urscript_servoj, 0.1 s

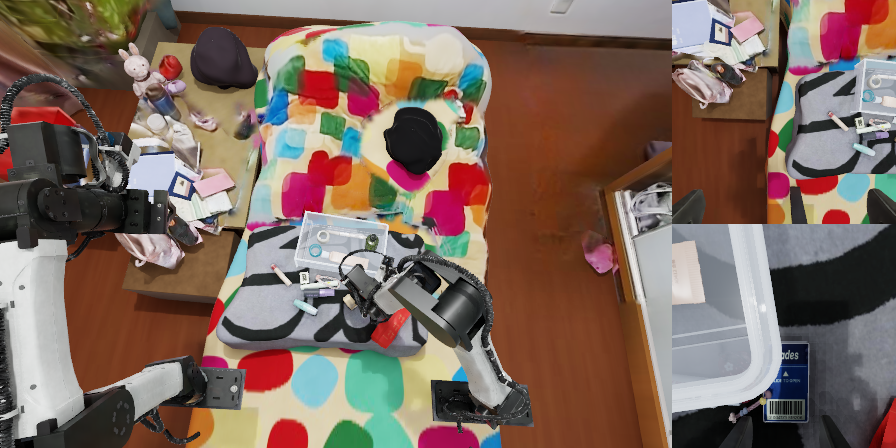R joints 48 132 50 0 18 62, 256 -100 25, 32 -9 -94, -27 -96 0, 38. L joints 13 77 98 -84 6 11, 276 352 478, 45 -1 -89, -1 -100 0, 94. Camera 26 17 1016, 41 1 -91, 5 -100 1
servoj([0.8392, 2.3012, 0.8784, 0.0069, 0.3113, 1.0878]) # right
rq_move(153) # right
servoj([0.2183, 1.3522, 1.7152, -1.4704, 0.1078, 0.1977]) # left
rq_move(0) # left

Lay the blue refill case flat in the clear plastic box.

servoj([0.8278, 2.3196, 0.8879, 0.0104, 0.2976, 1.0669]) # right
rq_move(155) # right
